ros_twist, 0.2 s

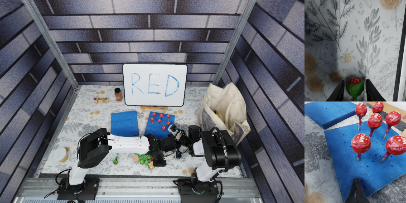R 275 -182 31, 53 68 -51, 80 -60 4, 0. L 123 -130 21, 0 -25 -97, -100 1 0, 35. Camera -142 -76 873, 64 0 -77, 0 -100 0

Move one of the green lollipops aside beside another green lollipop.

right_twist: {linear: {x: 0.000, y: 0.003, z: 0.000}, angular: {x: 0.00, y: 0.00, z: 0.00}}
right_gripper: {position: 0.000}
left_twist: {linear: {x: 0.003, y: 0.000, z: 0.003}, angular: {x: 0.00, y: 0.00, z: 0.00}}
left_gripper: {position: 0.031}
